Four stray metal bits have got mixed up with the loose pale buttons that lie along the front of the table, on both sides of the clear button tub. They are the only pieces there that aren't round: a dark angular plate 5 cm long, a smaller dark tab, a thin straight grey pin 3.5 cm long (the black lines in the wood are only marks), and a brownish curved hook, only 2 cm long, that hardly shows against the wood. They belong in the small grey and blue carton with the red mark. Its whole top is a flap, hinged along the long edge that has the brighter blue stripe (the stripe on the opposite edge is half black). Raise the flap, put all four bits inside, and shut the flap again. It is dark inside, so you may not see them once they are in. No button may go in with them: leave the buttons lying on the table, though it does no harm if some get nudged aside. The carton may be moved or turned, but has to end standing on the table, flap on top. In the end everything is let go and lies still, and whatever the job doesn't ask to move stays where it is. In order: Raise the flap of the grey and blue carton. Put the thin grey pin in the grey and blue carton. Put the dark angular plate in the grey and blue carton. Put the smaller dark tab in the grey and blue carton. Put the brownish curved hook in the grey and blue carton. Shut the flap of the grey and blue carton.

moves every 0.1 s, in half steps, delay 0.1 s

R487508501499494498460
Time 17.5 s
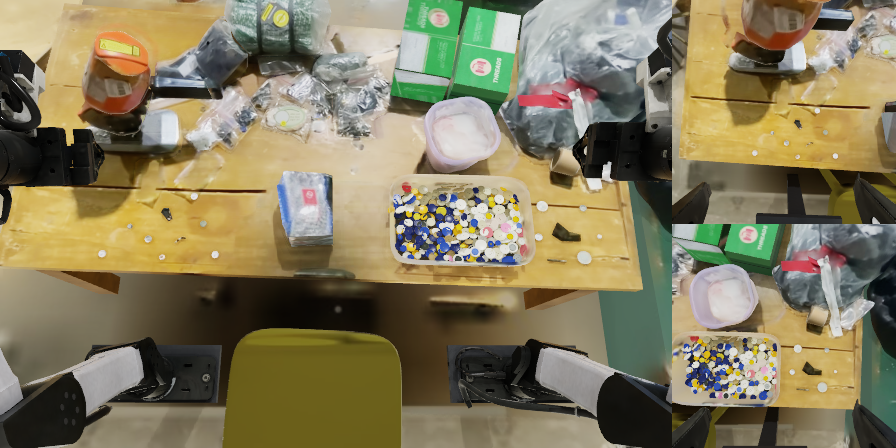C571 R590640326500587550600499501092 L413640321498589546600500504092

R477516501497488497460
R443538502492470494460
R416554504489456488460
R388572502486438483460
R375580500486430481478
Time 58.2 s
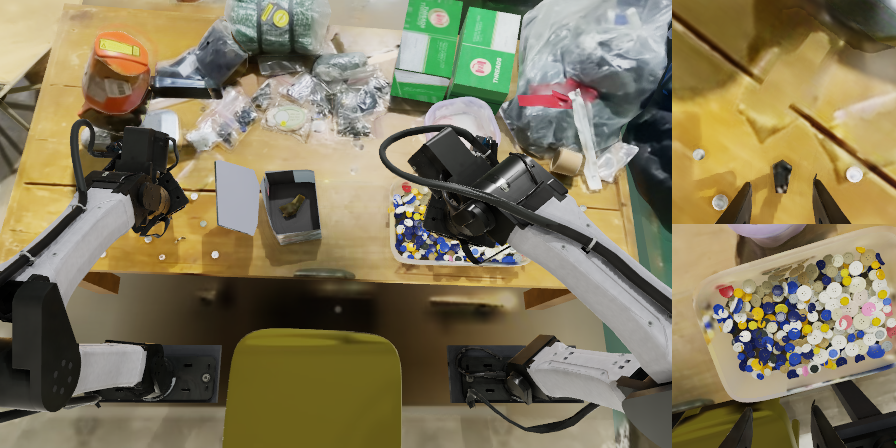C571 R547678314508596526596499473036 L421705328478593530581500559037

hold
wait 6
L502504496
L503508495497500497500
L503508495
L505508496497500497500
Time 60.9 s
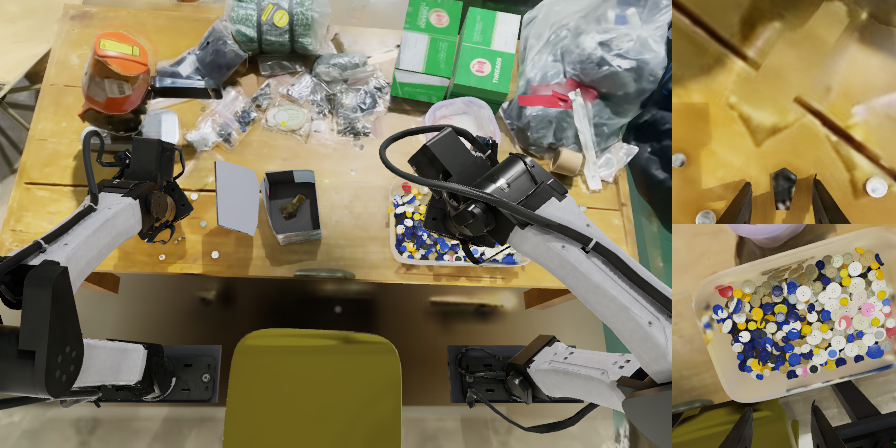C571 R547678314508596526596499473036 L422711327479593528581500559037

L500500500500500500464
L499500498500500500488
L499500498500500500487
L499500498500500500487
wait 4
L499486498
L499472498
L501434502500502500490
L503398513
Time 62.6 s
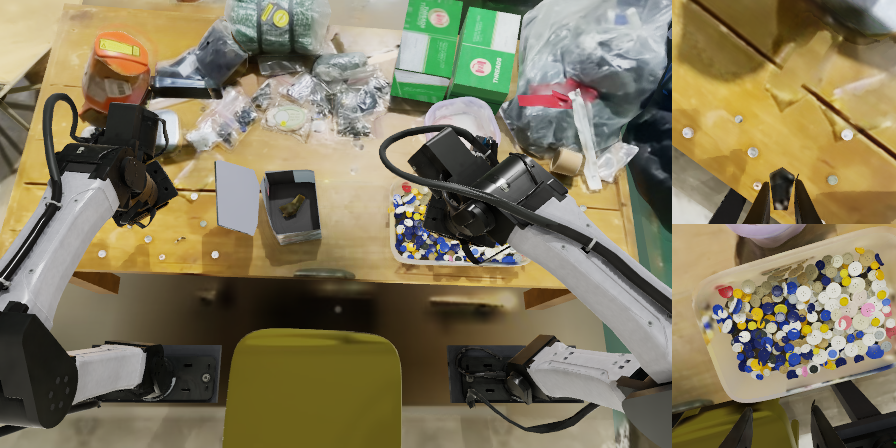C571 R547678314508596526596499473036 L421685324478595520581506558014

L517350525513508494490
L558386524511514491490
L600426524505518490490
L639484519496522490490
L653518517496518490490
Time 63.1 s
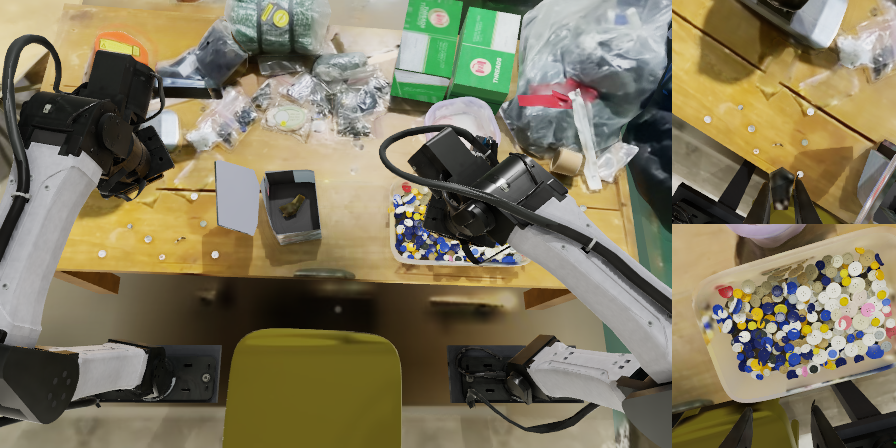C571 R547678314508596526596499473036 L431666326482595523586504551014

L659534512495516488490
L662534515497512487490
L665532518498512486490
L665532515498512486490
L634544513498510486490
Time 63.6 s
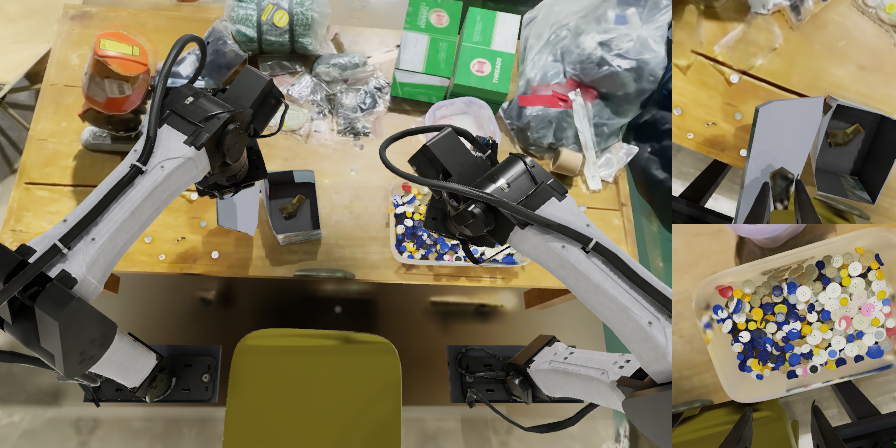C571 R547678314508596526596499473036 L463676328486597519594506535014

L601556512498510486490
L556548507498506489490
L527542500496504493490
L510526494496502495490
L509514495496502495490
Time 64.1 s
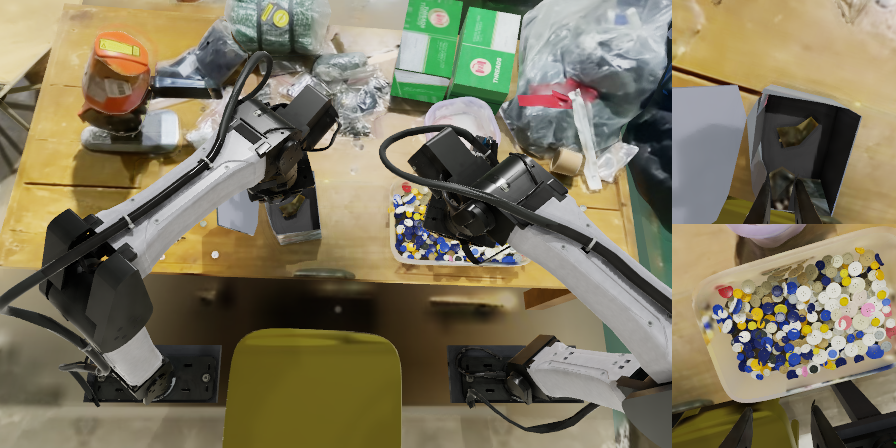C571 R547678314508596526596499473036 L478686330492598519596502529014

L510504496
L510502499
L510502499
L510502499
L510502499
L510502499
L507502499
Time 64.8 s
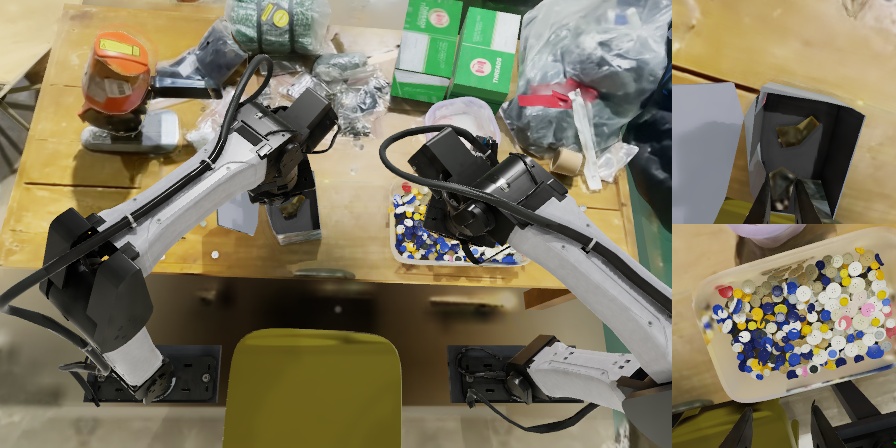C571 R547678314508596526596499473036 L478687329493598519596502529014

L506500500
L504500499
hold
hold
L505510503
L509520508
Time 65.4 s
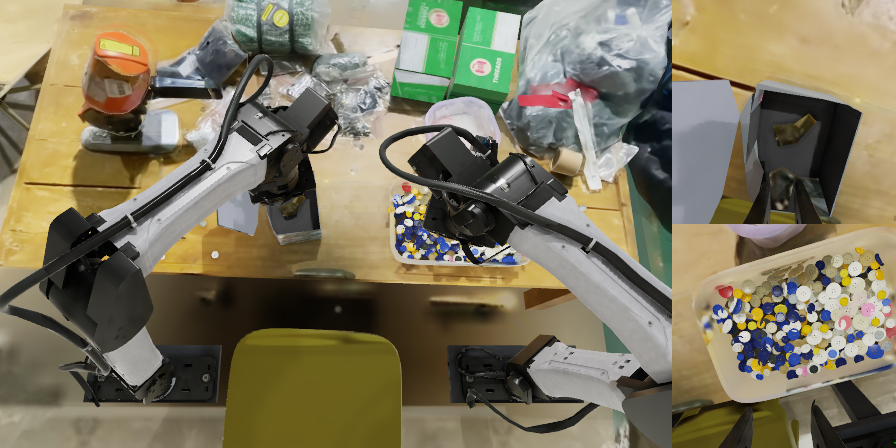C571 R547678314508596526596499473036 L479688329494598518596500529014

L512544508
L510564505
L504574499495502504490
L500574494495502504490
L498558494
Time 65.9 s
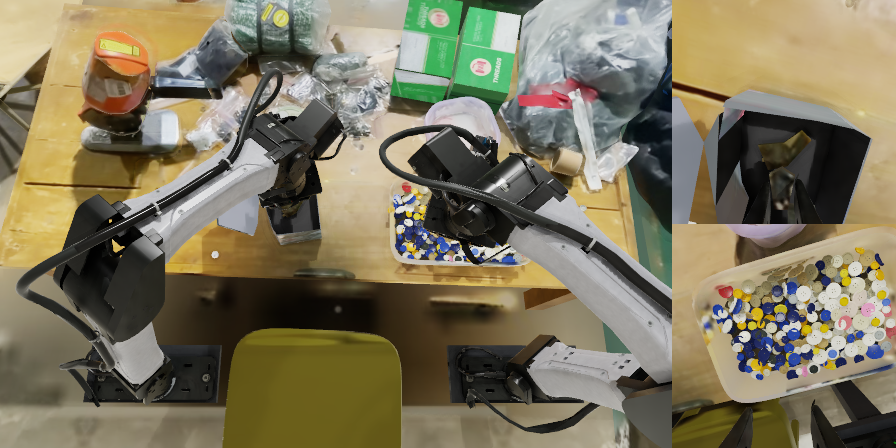C571 R547678314508596526596499473036 L481698331495598519596500529014

L498544494
L499522496
L500510497
L500504497498500501514
L502502499500500500507
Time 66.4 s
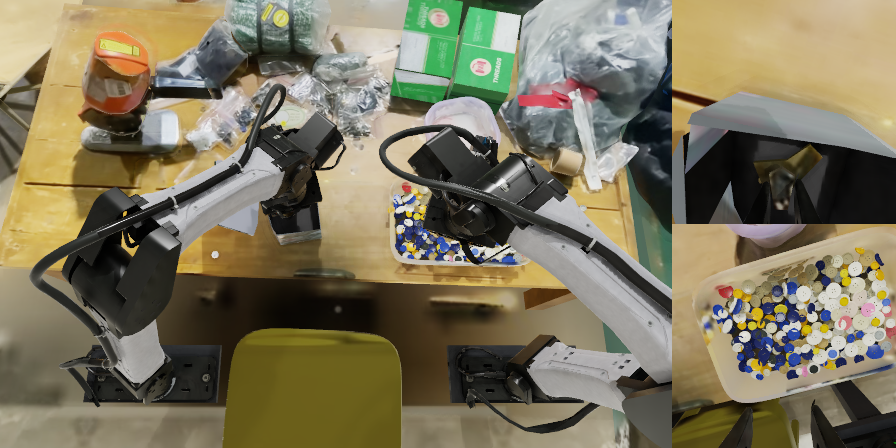C571 R547678314508596526596499473036 L481705331494598518596501528014

hold
hold
hold
hold
hold
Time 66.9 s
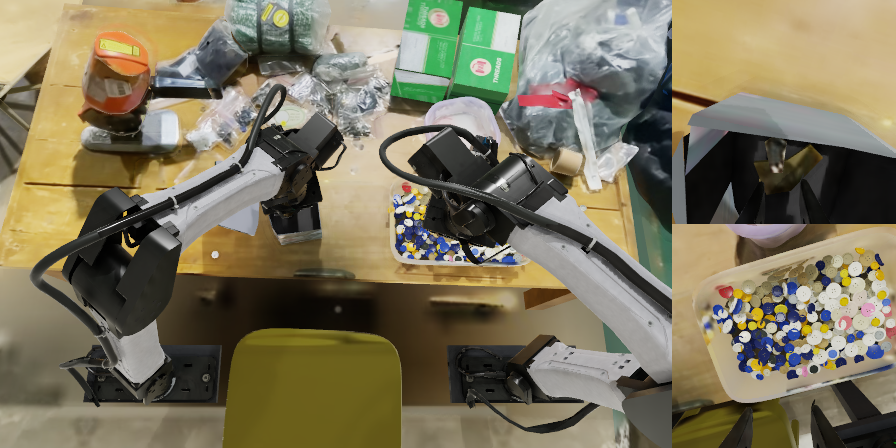C571 R547678314508596526596499473036 L481705331494598518596501528020

L501488502
L504472505500498500500
L504432507499492498500
L509394513503488495500
L514368519506484489500
L513356518508482488500
L501348513509478486500
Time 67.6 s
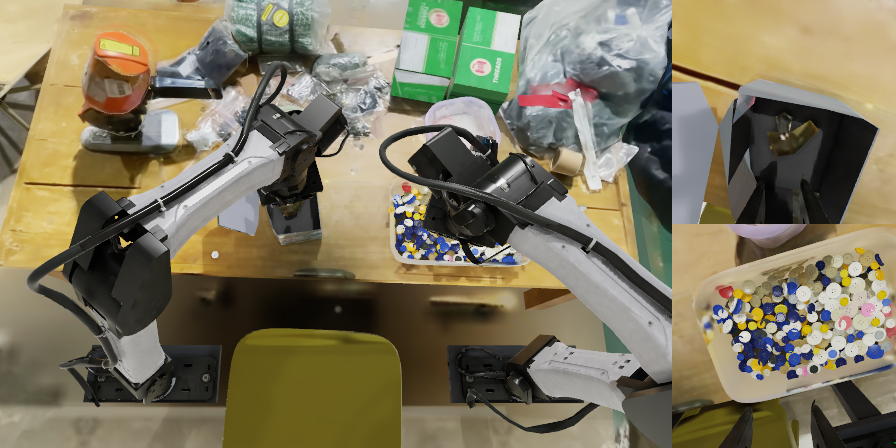C571 R547678314508596526596499473036 L481692330491599513595505532020

L488348505509476486500
L452390494508452485508
L420426490507426481508
L380458478503404479500
L359478464499394480500
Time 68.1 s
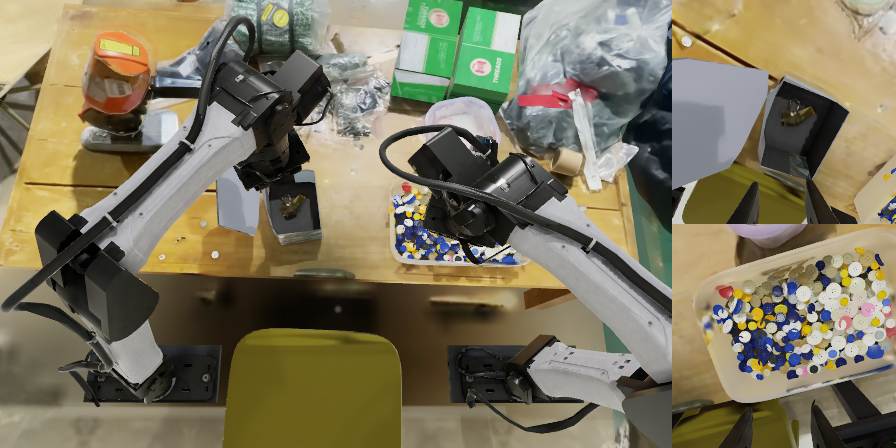C571 R547678314508596526596499473036 L474673329493599511584499555028

L354488458497392481500
L358492459498392483500
L366500463500392484500
L372504463498394486500
L401518469498410489500
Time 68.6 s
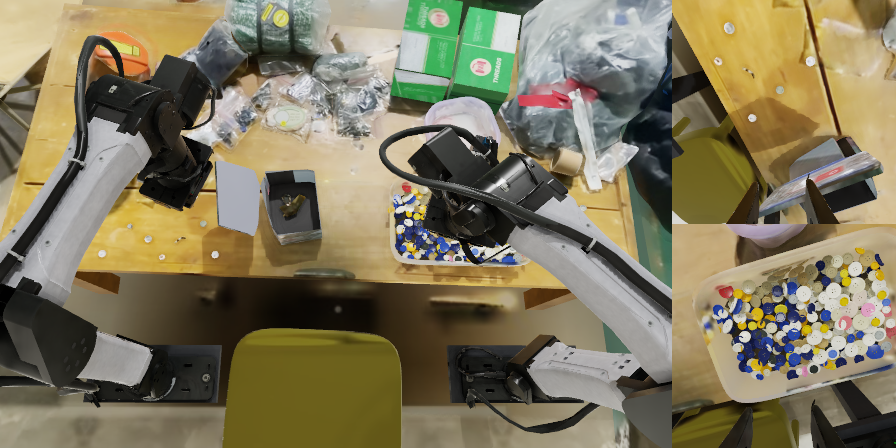C571 R547678314508596526596499473036 L443674320496600501528500596028

L426528477501426492500
L456548483502448493500
L470558487502462496500
L482566489502472496500
L489568491502478499500
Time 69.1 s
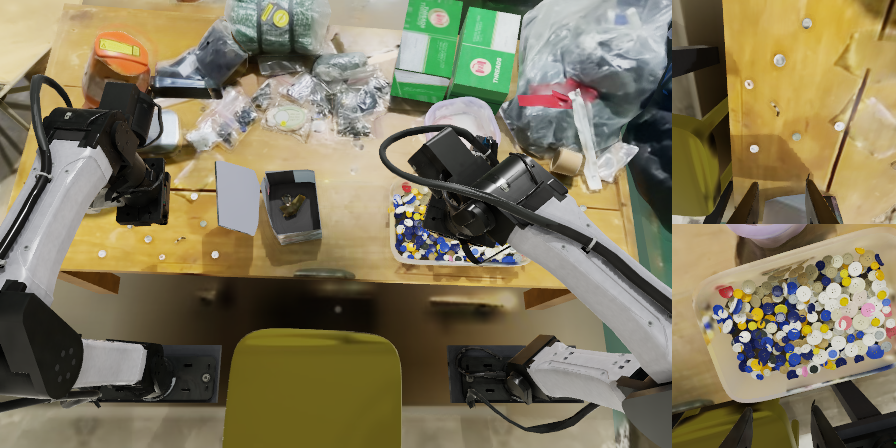C571 R547678314508596526596499473036 L431686317499600498489501599028

L492570491500478497500
L493572492499480498500
L493562492497482500500
L493552492496484498500
L493526495499486498500
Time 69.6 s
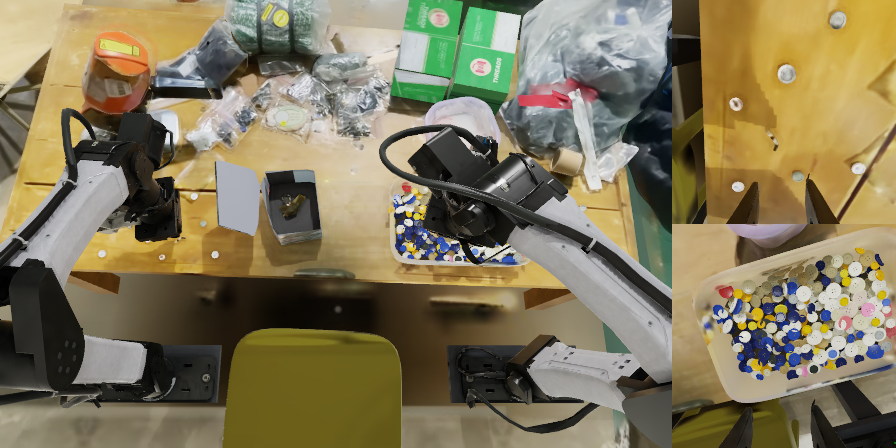C571 R547678314508596526596499473036 L431702316500600499480501598028

L492508497499490498500
L493498498500492500500
L493498501500494500500
L493498501500494500500
L493498501500494500500
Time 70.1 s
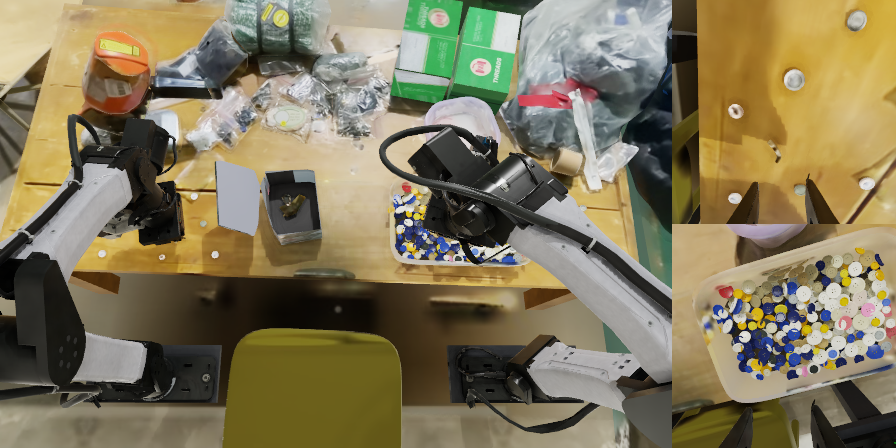C571 R547678314508596526596499473036 L431704315500600498478502597028

L493496501500494500500
L493496501
L493496501
L493496501
L493496501
L496496501
L497496503
L497496503
L498496504
L498496504
L500496503
L500496503
L500496503
L500496503
L500496503
L500496503
L500496503
L498496504
L498498504
L500502500
L499506496
L499508493
L499512487
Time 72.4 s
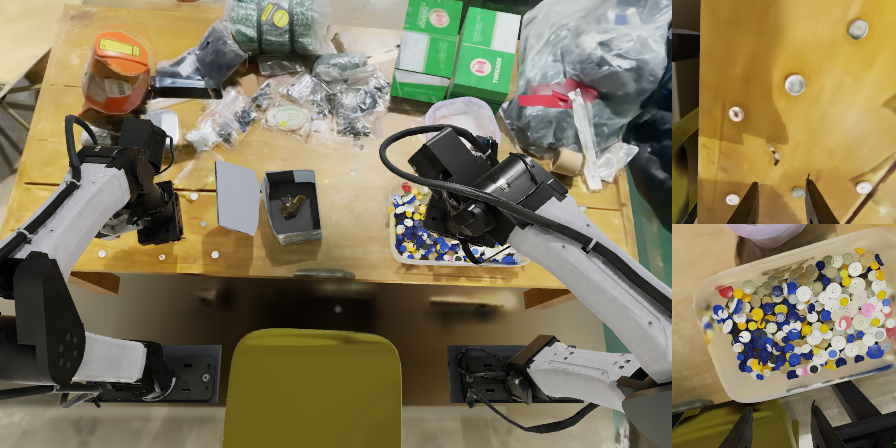C571 R547678314508596526596499473036 L430705315500600498475502597028

L498514486500502500500
L500512484
L499512490
L499514493
L499512493
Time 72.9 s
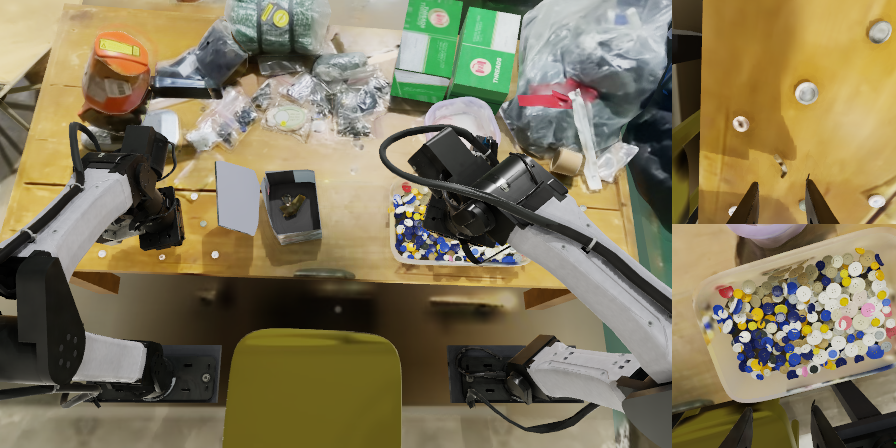C571 R547678314508596526596499473036 L430708314500600498475502597028

L501514492
L499516493
L499518493
L499520490
L499522490
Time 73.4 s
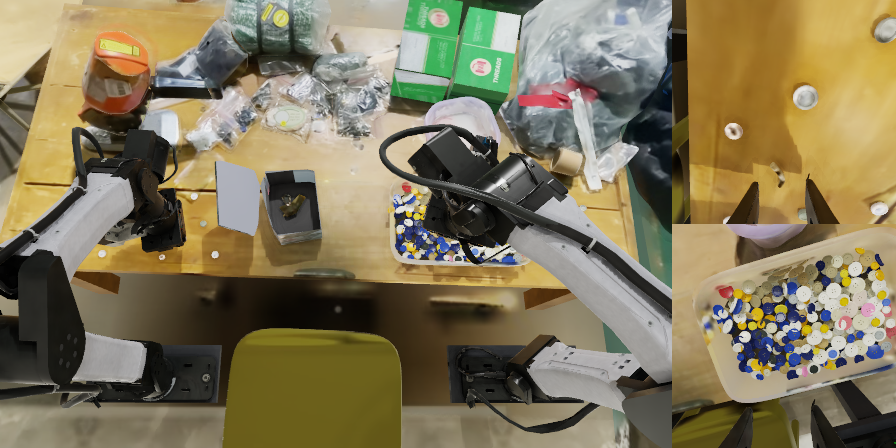C571 R547678314508596526596499473036 L430710314500600500475500597028

L499522490
L499524490
L499526490
L499524487
L500500500500500500500
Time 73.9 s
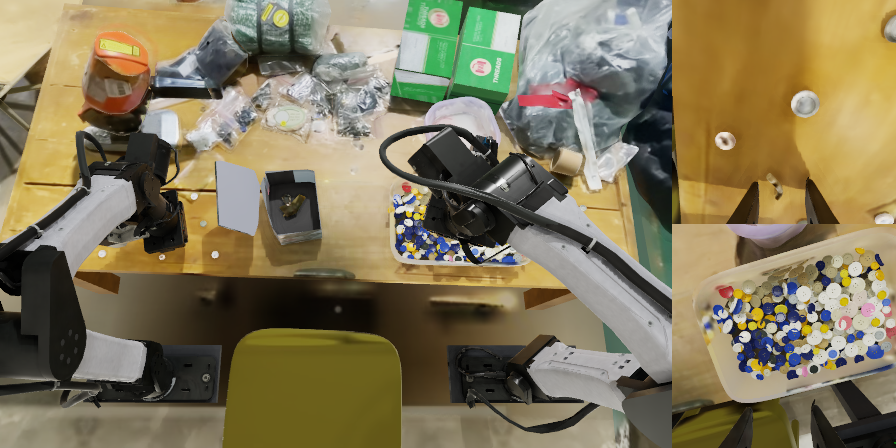C571 R547678314508596526596499473036 L430712315500600501475499597028

hold
L500498500
hold
L500500500500500500473
L501498502500500500473
L500500500500500500493
L500500503500500500495
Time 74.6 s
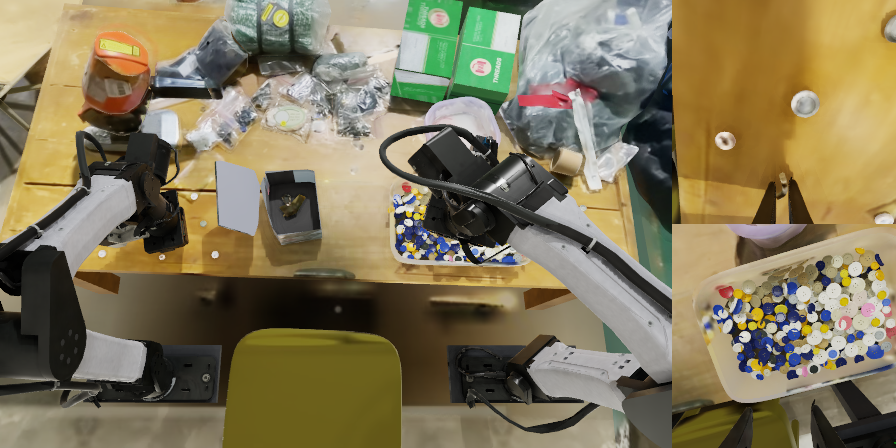C571 R547678314508596526596499473036 L430712315500600501475499597007

L501500502500500500495
L501498502500500500495
L500498503
L500498503
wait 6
L500484503503502500495
L500470500502504499495
L500434497501508502495
L501400502506512500495
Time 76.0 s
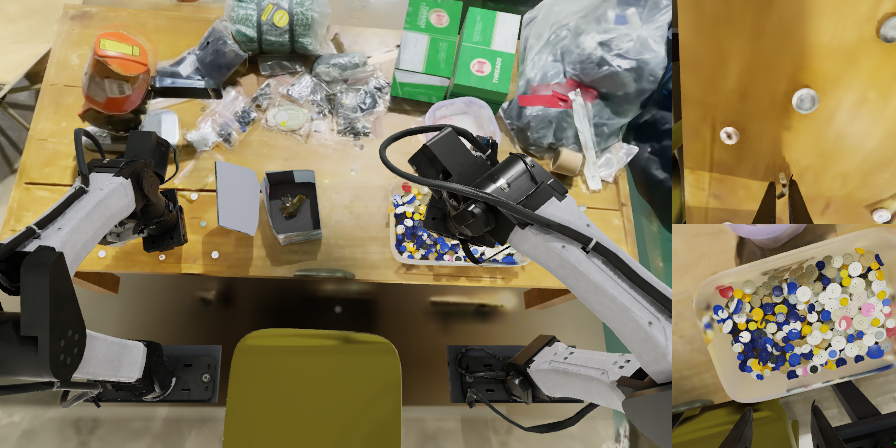C571 R547678314508596526596499473036 L430709314500600498475502597007

L501372510511516501495
L502366511511520501495
L502366509508520501495
L504368507508522501495
L526386512510534502495
